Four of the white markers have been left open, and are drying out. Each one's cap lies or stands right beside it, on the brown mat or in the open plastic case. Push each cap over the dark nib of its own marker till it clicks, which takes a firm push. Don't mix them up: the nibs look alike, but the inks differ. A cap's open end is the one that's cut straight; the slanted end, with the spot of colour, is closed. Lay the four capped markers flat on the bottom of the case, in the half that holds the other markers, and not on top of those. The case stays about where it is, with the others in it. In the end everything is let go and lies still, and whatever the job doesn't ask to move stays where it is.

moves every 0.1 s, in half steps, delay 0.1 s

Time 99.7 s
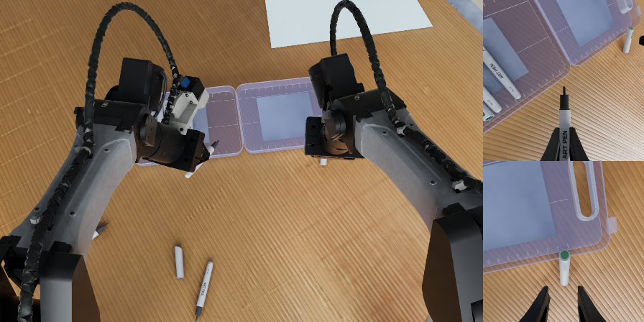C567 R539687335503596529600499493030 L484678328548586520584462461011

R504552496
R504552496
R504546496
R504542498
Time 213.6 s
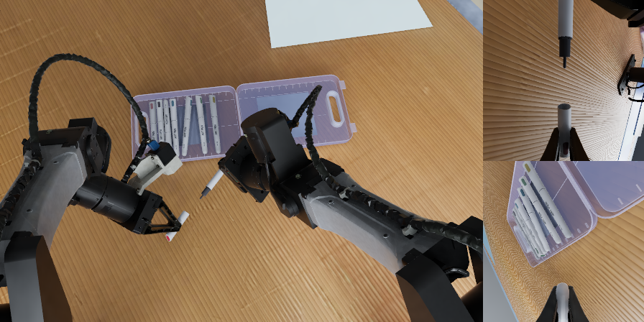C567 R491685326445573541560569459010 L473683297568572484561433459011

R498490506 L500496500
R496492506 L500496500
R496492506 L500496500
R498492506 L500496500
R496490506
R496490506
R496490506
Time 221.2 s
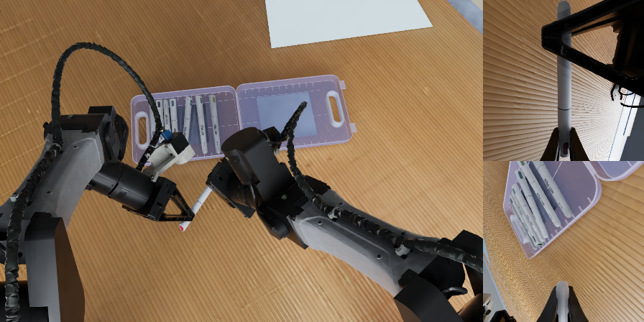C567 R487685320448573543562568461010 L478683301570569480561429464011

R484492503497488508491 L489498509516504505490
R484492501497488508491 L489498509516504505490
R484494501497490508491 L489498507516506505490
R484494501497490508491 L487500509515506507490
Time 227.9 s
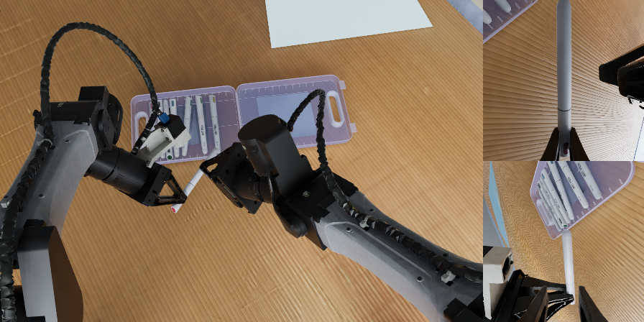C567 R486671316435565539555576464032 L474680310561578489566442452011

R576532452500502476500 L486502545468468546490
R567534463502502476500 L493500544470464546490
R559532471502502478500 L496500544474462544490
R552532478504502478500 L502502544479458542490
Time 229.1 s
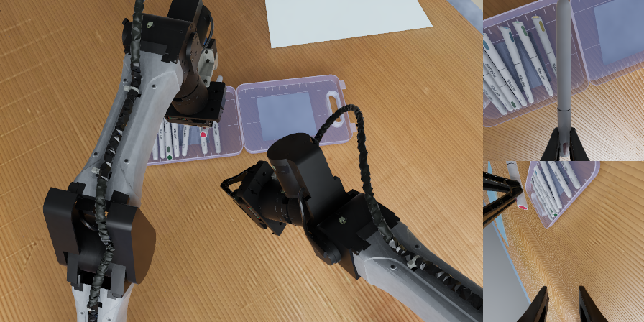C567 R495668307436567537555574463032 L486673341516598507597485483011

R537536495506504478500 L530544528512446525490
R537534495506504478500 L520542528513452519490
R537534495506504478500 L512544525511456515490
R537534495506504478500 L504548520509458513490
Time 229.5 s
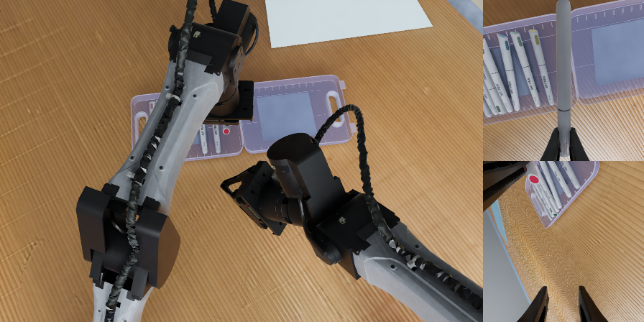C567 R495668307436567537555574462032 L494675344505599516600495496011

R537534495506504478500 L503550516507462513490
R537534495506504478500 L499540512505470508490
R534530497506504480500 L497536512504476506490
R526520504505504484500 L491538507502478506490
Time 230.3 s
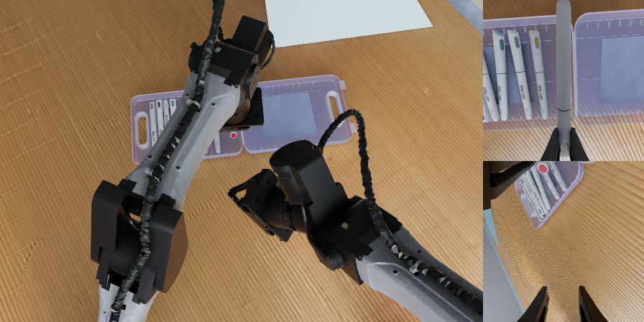C567 R498672305440571537561571464032 L496683346499598520600500507011

R511506509502506494500 L492520505502484504490
R511506509502506494500 L492512505502484502490
R511504509502506494500 L490512503502484502490
R511504509502504494500 L490512501500484504490
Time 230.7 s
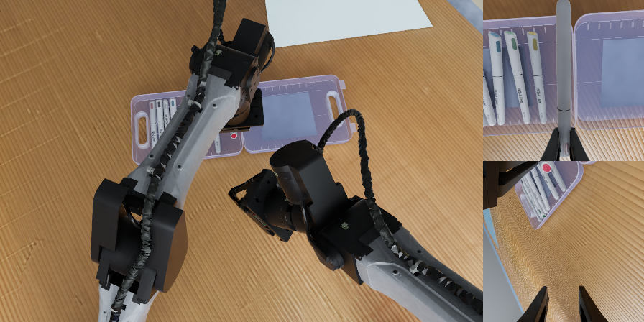C567 R498672305440571537561571464032 L496685346499598521600499508011

R509504509502504496500 L490510499500484504490
R509504509504504496500 L490506501500484504490
R507502509504504496500 L490504501502484504490
R507502509504504496500 L490506501500484504490
R507502509504504496500 L490506501500484504490
R507502509504504496500 L490504501500484504490
R507502509504504496500 L490506501500484502490
R507502509502504496500 L490504501502484504490
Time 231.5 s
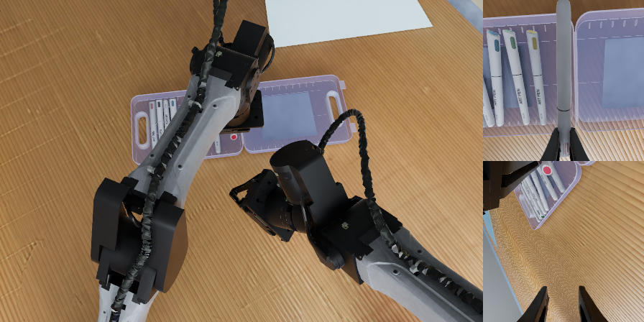C567 R498672305441571537561570464032 L496686346499598520600500508011

R506502506 L490506501500484504490
R504502504 L490506501500484504490
R504500504 L492506501500486502490
L490506501500486502490
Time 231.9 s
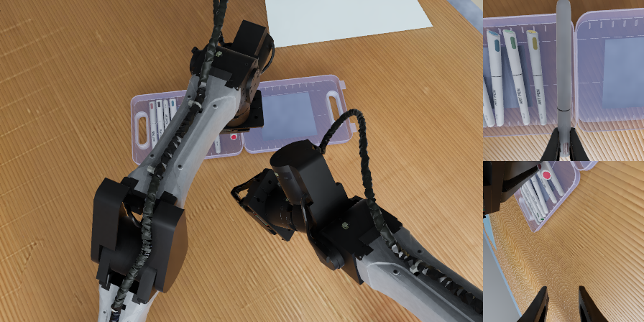C567 R499672306442572539562570464032 L496686346499598521600500508011

L492506501500486502490
L492512501500486504490
L492520501500486504490
L492530501500486502490
L492540501500486504490
L492542501500486504490
L494536506502486502490
L496528506504486502490
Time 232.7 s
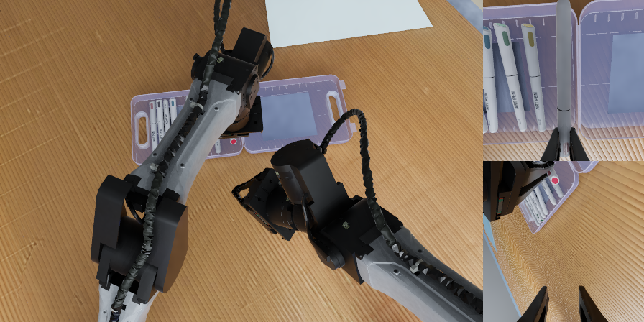C567 R499672306442572539562570463032 L496690346498598519600500508011

L494528504502486502490
L494526504502486502490
L494522504502486502490
L494524502502486502490
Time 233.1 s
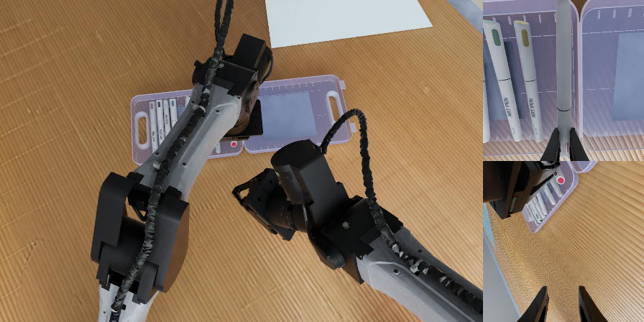C567 R499673306442572539562569463032 L496693346498598520600500508011

L492526501502486502490
L492524501502486502490
L494520504502486502490
L494512504502486502490
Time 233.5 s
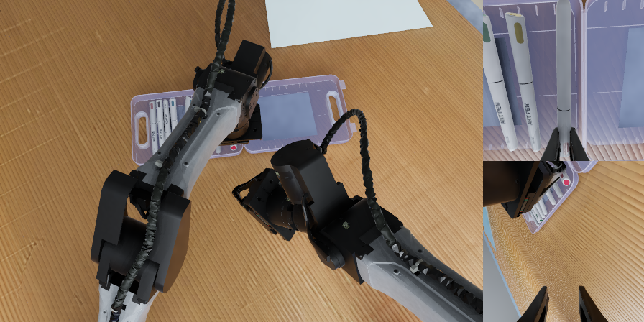C567 R499673306442572539562569463032 L496696346498598520600500508011

L494510504502486502490
L492510499500486504490
L492510499500486504490
L492510499500486504490
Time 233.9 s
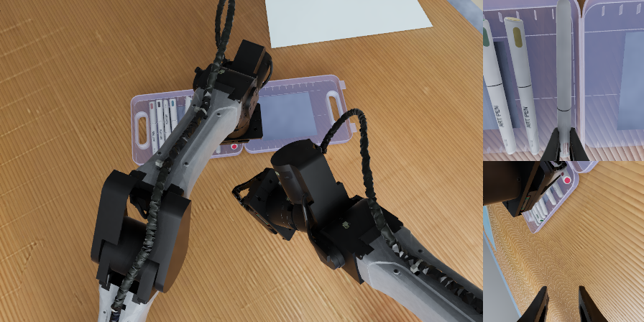C567 R499672306442572539562570463032 L496696346499598521600499508011

L492510499500486504490
L492510499500486504490
L492510499500486504490
L492510499500488504490
L492510497498490502490
L494510498498494502490
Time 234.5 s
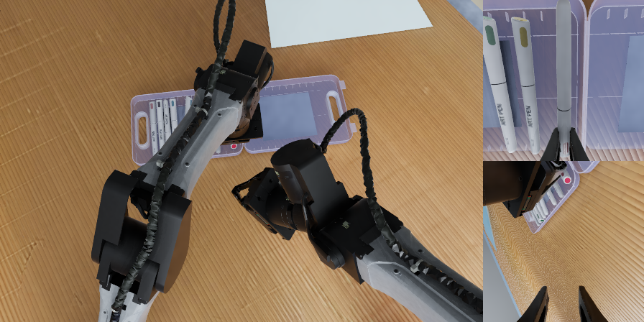C567 R499672306442572539562570463032 L496696346497598522599500512011

L496510498
L496510498
L496510498
L494516496
L493520493
L493520493
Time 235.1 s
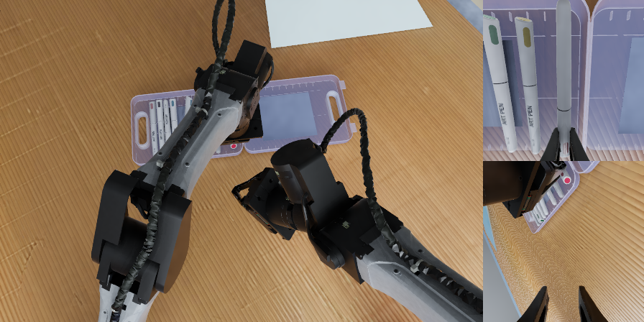C567 R499672306442572539562570463032 L496697346497598522599501513011

L494514496
L498500502
L500496504
L500496504
L500496504
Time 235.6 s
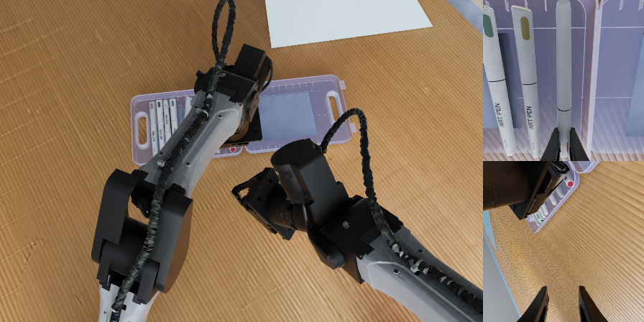C567 R499672306442572539562570463032 L495698346496598521599501513011

L500498504
hold
hold
hold
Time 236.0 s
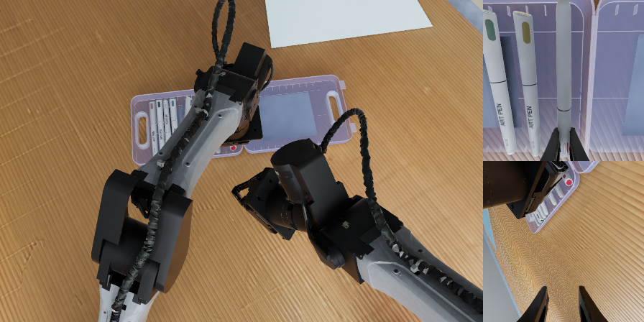C567 R499672306442572539562570463032 L495697346496598521599501513011

hold
hold
L498504500
L498504498
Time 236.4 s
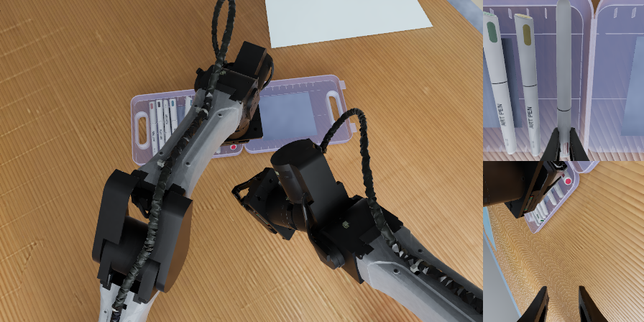C567 R499672306442572539562570463032 L495697346496598521599501513011

hold
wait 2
L500500500500500500514
L500500500500500500507
L500500500500500500505
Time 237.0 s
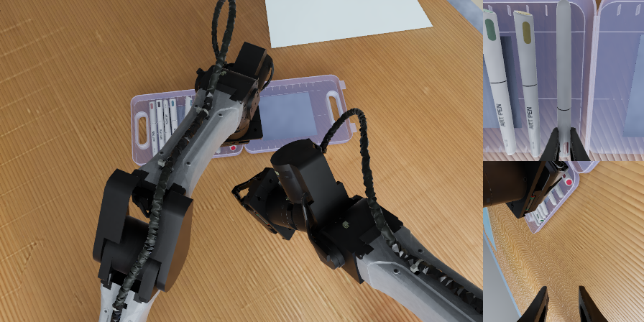C567 R499672306442572539562570463032 L495698346496598521599501514017

hold
hold
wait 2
L500482500
L500462500
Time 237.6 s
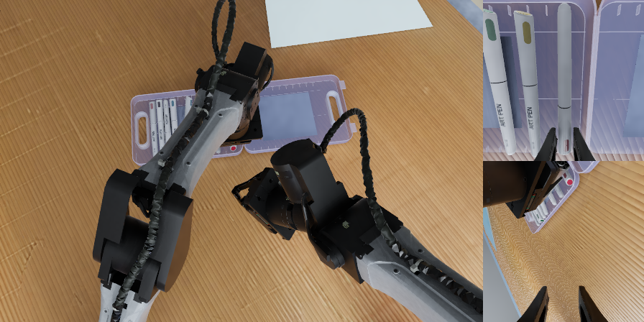C567 R499672306442572539562570463032 L495698346496598521599501514018

L500438500
L498430498
L497444492
R500500500500500500532 L495456488494500502540
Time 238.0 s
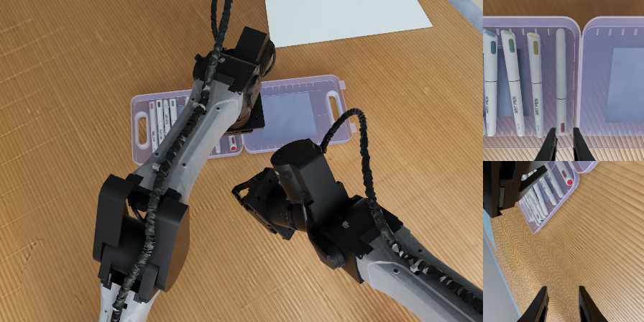C567 R499672306442572539562570463032 L496688348497597523599500514018

R500500500500500500532 L493466485494500502540
R500500500500500500517 L493472487494500502526
L495484488494500502506
L495488490494500502500
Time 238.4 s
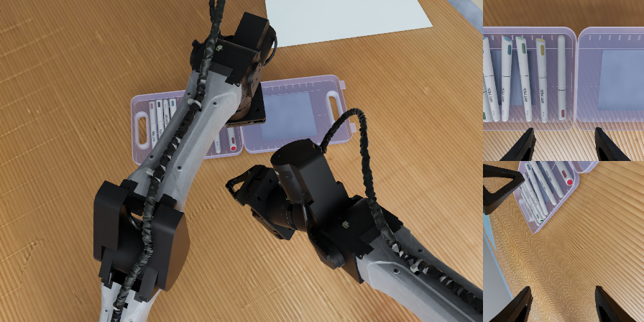C567 R499672306442572539562570463063 L496681348497597523599500514061

L495492492
L497490492
L496488494
L496488494
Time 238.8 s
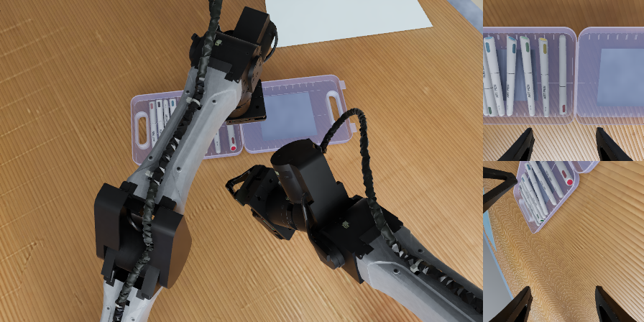C567 R499672306442572539562570463064 L496679347496597522599500514062

L496490494
L496494494
L498498496
L498502496
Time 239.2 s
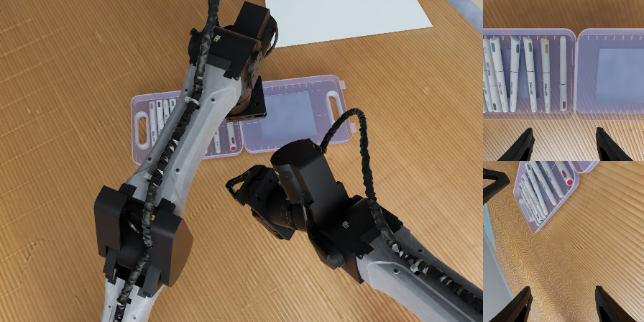C567 R499672306442572539562570463064 L496676347496598522599501514062

L498504496
L498504496
L498504498
L498504498
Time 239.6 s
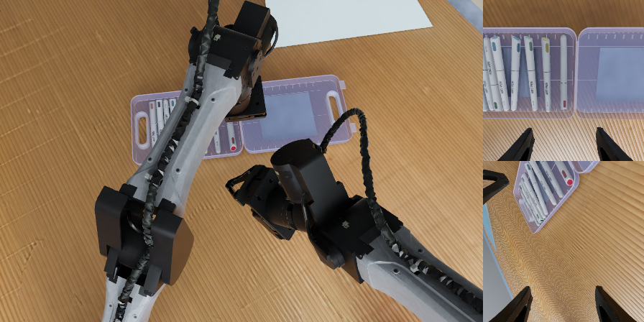C567 R499672306442572539562570463064 L496676347496598521599501514062

hold
hold
hold
hold
hold
L500504500
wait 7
L502496500
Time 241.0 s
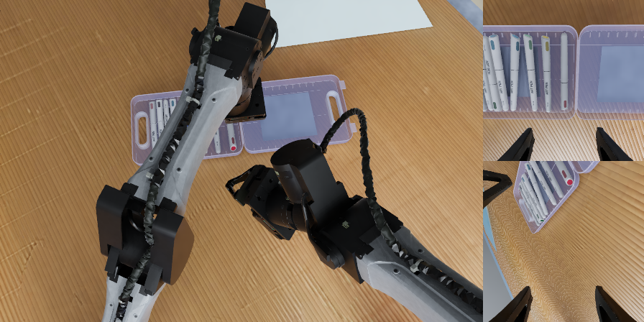C567 R499672306442572539562570463064 L495677346496598520599501514062

L502496500
hold
hold
hold
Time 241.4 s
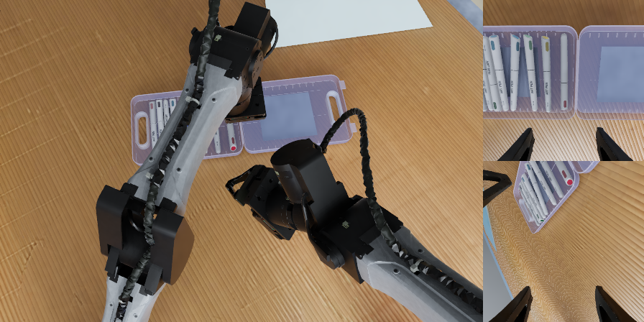C567 R499672306442572539562570463064 L495677346496598520599501514062

done
